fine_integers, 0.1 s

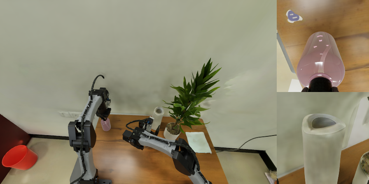R 337 -22 179, 85 -50 -18, -50 -86 1, 93. L 375 319 144, -5 2 -100, -14 -99 -1, 25. Camera -57 74 890, 69 1 -72, 5 -100 3
33722,-2165,17901,21089,-5582,17483,9271,37534,31883,14448,-31195,2228,730,2525

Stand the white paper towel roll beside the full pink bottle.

33721,-2167,17899,21089,-5578,17481,9320,38215,31528,14525,-31421,871,79,0
